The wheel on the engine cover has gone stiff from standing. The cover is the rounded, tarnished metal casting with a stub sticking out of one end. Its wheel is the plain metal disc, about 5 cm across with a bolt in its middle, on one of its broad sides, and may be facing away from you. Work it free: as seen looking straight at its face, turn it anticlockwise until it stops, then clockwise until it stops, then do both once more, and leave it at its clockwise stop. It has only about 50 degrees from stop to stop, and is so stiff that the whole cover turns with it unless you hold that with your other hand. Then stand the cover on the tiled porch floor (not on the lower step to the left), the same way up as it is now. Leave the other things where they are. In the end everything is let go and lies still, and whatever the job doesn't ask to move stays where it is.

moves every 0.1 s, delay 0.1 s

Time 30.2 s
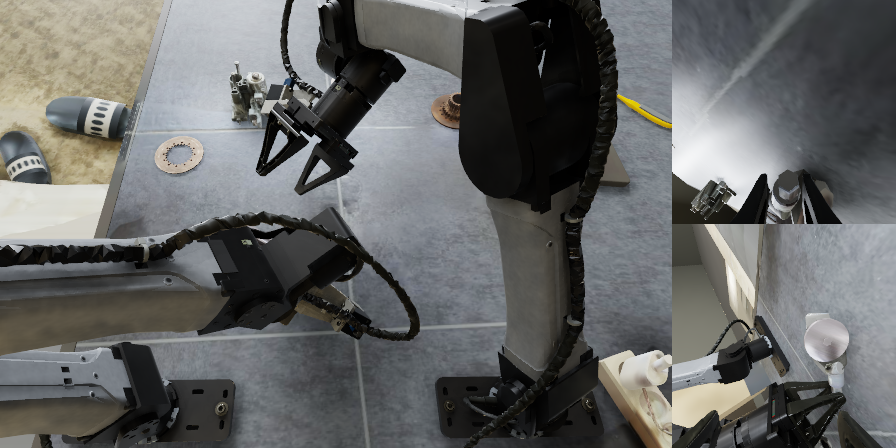C560 R482606324435554446549584524082 L488634306508586550444545431026

L497504498
L496497494
L496490491
L495475488498500502508
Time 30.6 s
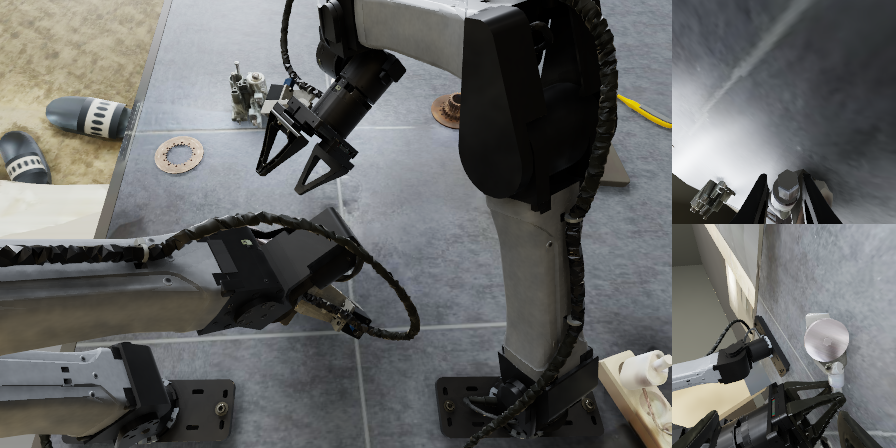C560 R482606324435554446549584524082 L487634305508586550444545431026

L495462487499500502508
L494458488499500503512
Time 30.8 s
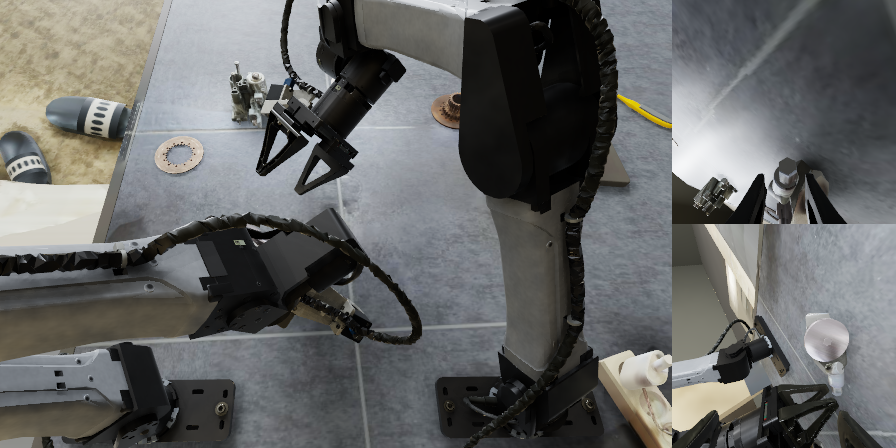C560 R482606324435554446549584524082 L489627303511586550445547431034

L490462487498499505508
L486473489497499508512
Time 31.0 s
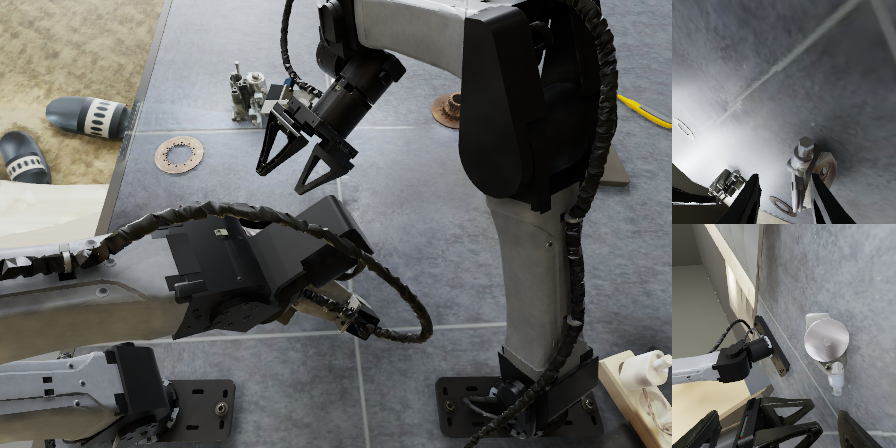C560 R482606324435554446549584524082 L490619302514585551445549432041

L485481491497499509508
L486490493497499508500
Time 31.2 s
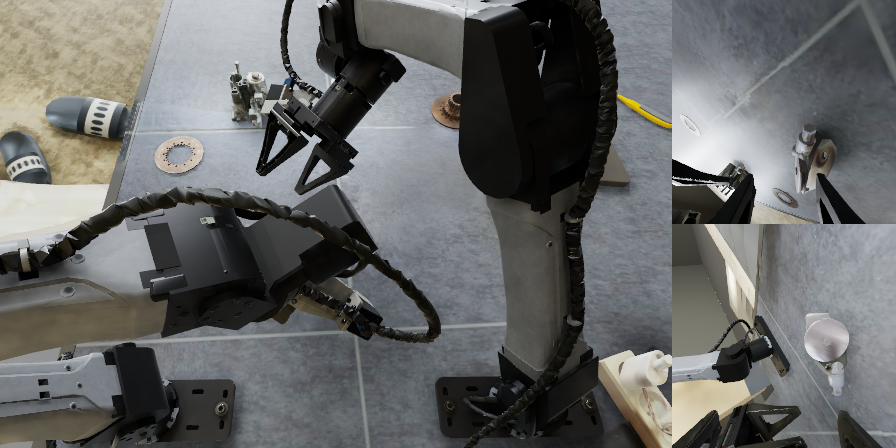C560 R482606324435554446549584524082 L489615301512586550445548431049

L488496495498499507500
L491499497499499505500
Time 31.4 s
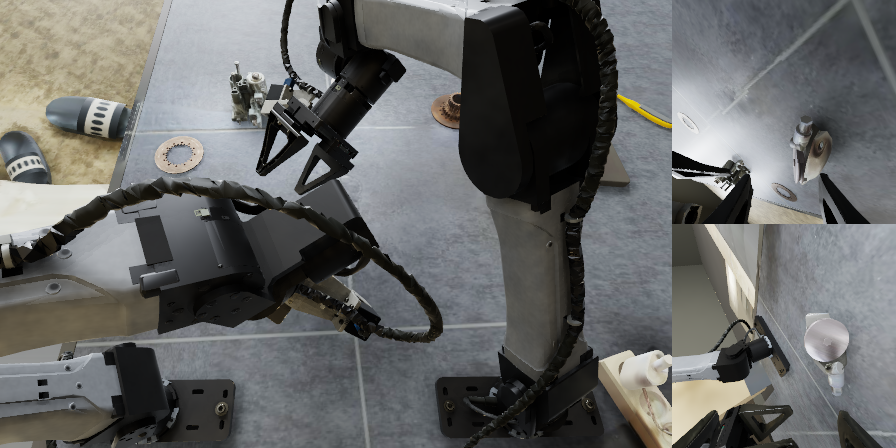C560 R482606324435554446549584524082 L488615300510587549444546431049

L493499498499500504500
L495498499500500503500
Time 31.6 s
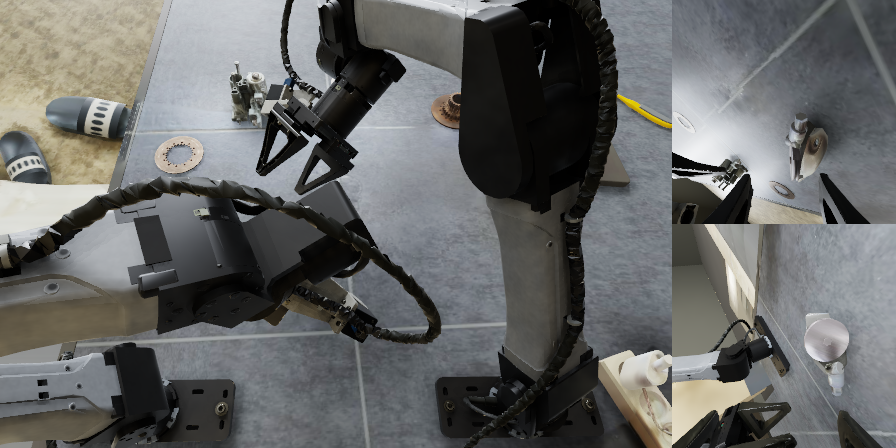C560 R482606324435554446549584524082 L487615300509587549444545430049

L496498500500500503500
L496498500500500503500
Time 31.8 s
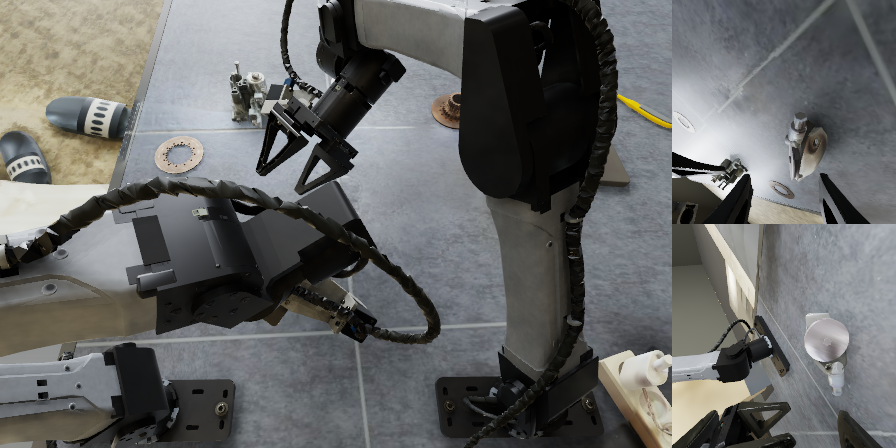C560 R482606324435554446549584524082 L487615300509587549444545430049

L496499500500500503500
L496499500500500503500
L496499500500500503500
L496499500500500503500
L496499500500500503500
L497499500500500503500
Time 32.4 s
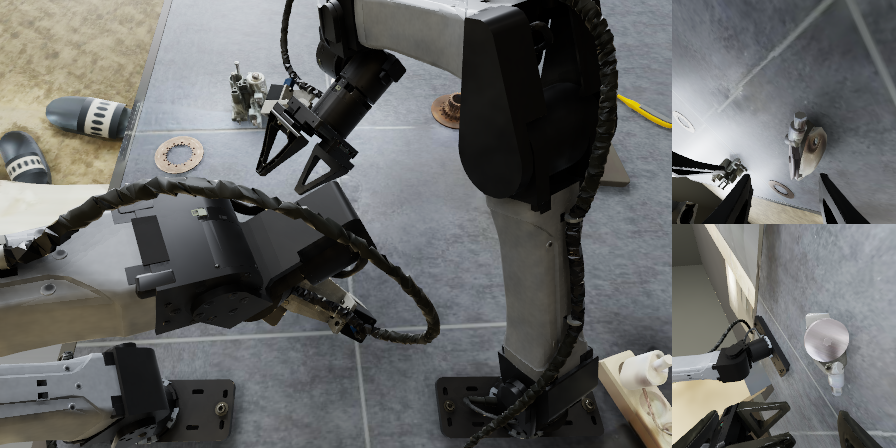C560 R482606324435554446549584524082 L487615300508587549444544430049

L498498500
hold
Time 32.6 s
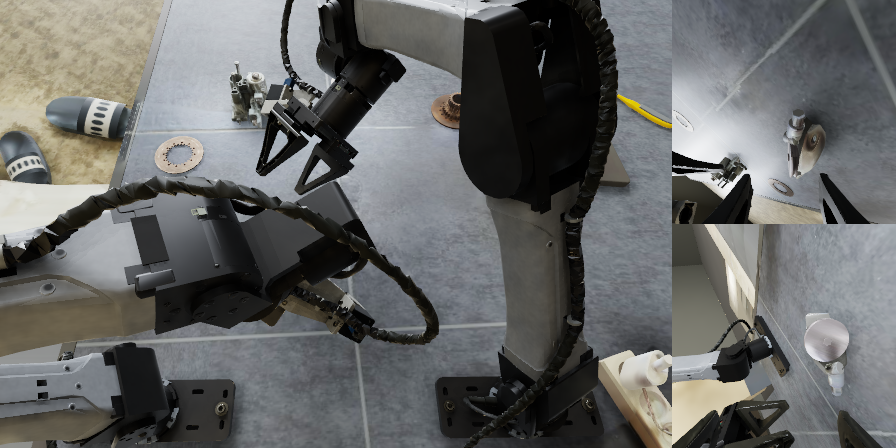C560 R482606324435554446549584524082 L486614300508587549443544430049

hold
hold
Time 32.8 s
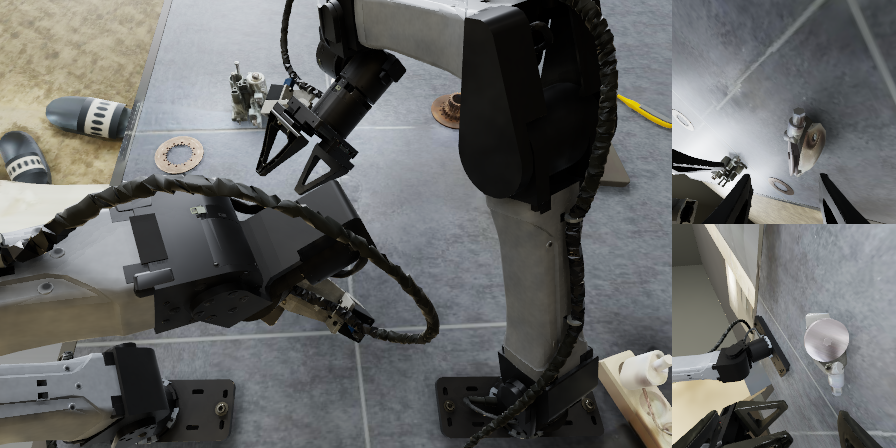C560 R482606324435554446549584524082 L486614300507587549443544430049

hold
hold
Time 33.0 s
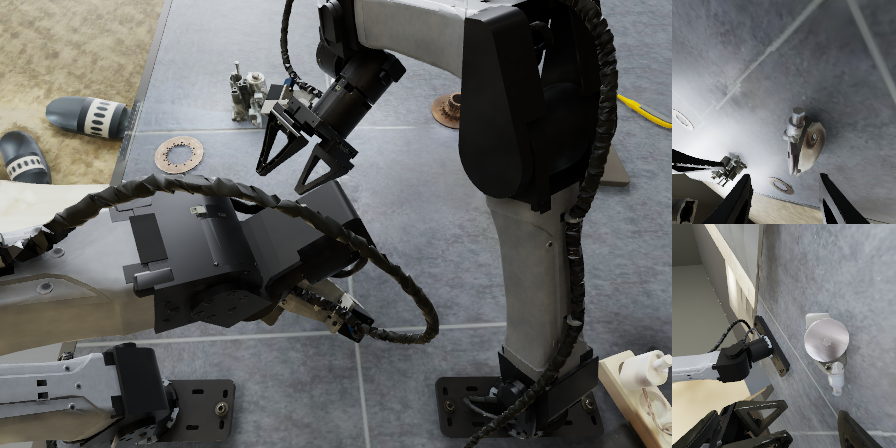C560 R482606324435554446549584524082 L486614300507587549443544430049

hold
hold
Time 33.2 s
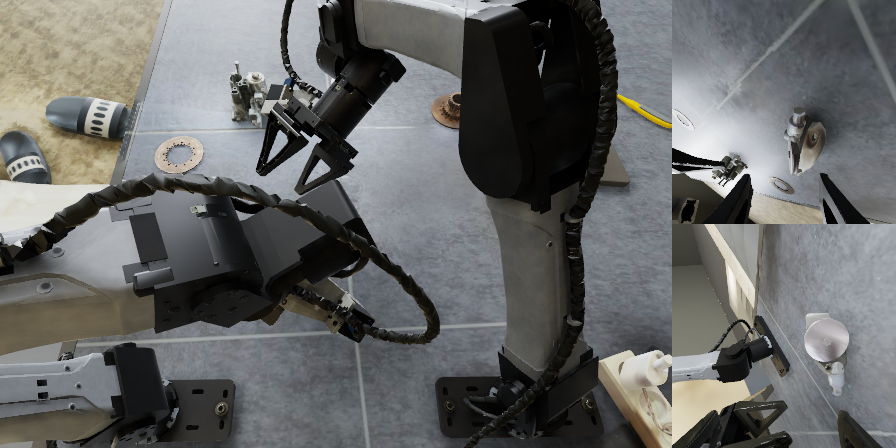C560 R482606324435554446549584524082 L486614300507587549443544430049

hold
hold
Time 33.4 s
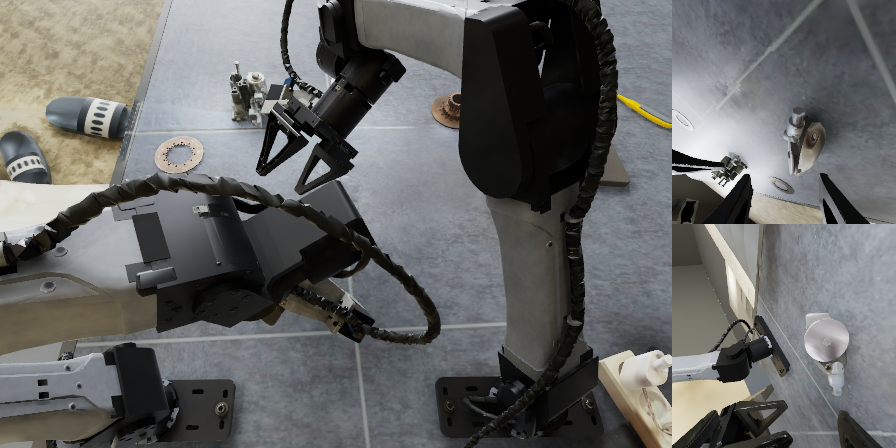C560 R482606324435554446549584524082 L486614300507587549443543430049

hold
hold
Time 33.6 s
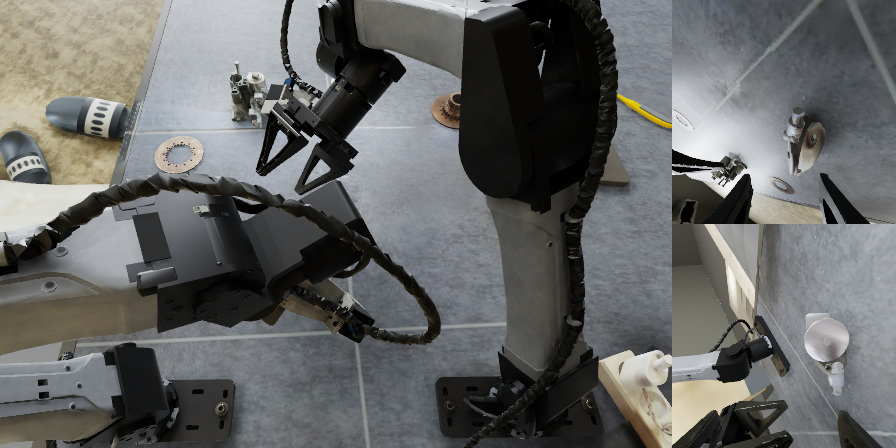C560 R482606324435554446549584524082 L486614300507587549443543430049

hold
hold
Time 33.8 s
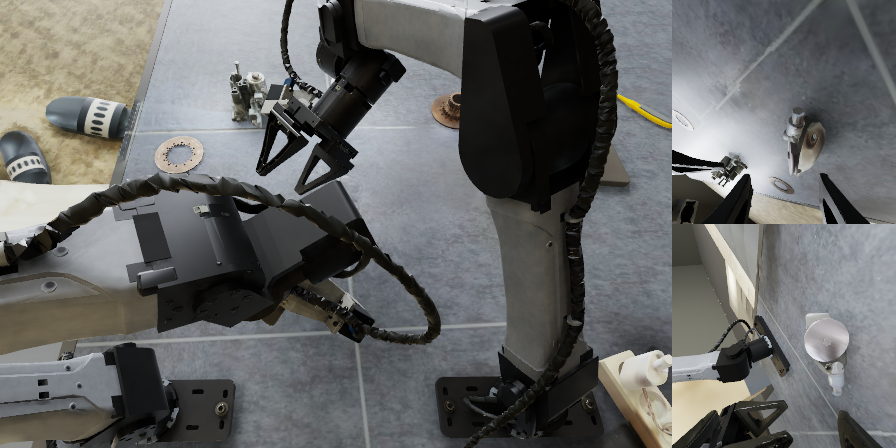C560 R482606324435554446549584524082 L486614300507587549443543430049

hold
hold
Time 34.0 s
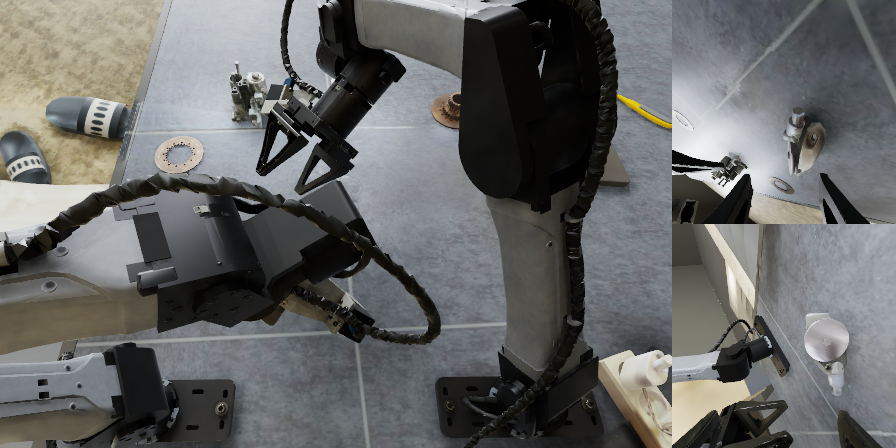C560 R482606324435554446549584524082 L486614300507587549443543430049

hold
hold
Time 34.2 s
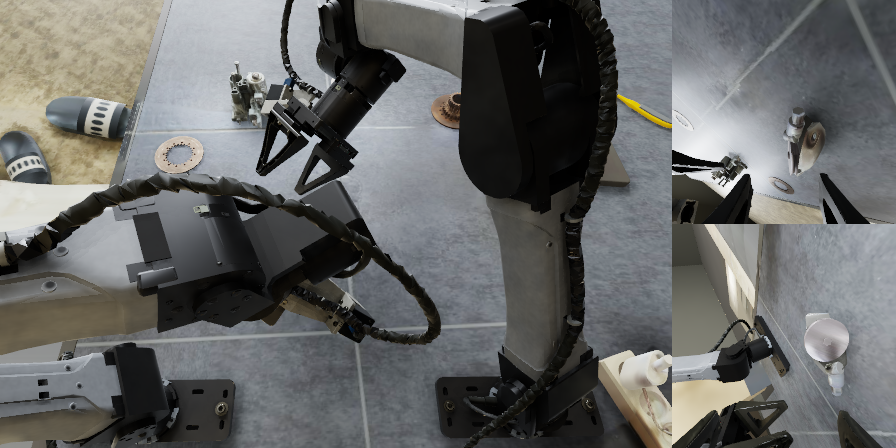C560 R482606324435554446549584524082 L486614300507587549443543430049

hold
hold
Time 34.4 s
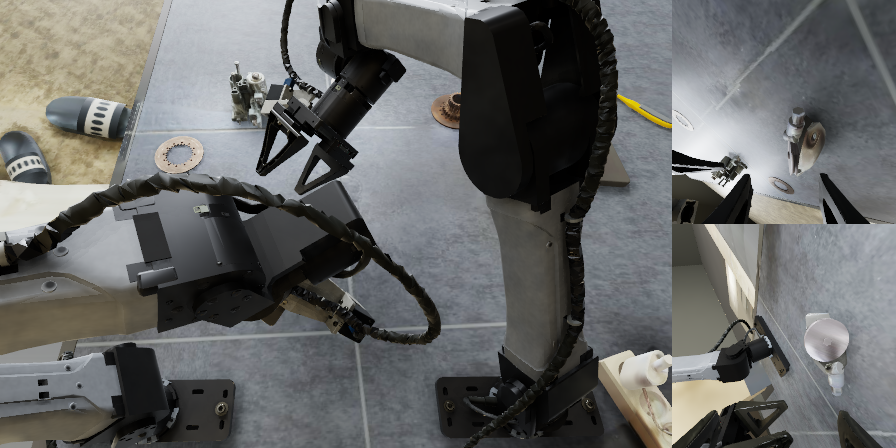C560 R482606324435554446549584524082 L486614300507587549443543430049

hold
hold
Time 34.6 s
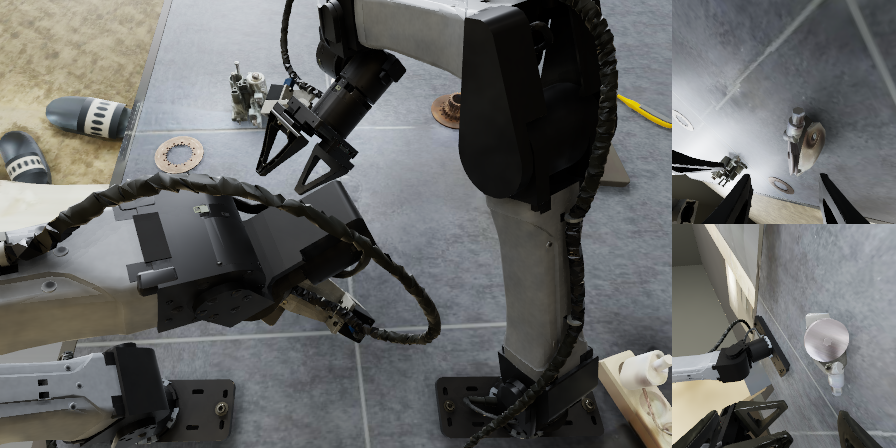C560 R482606324435554446549584524082 L486614300507587549443543430049

done
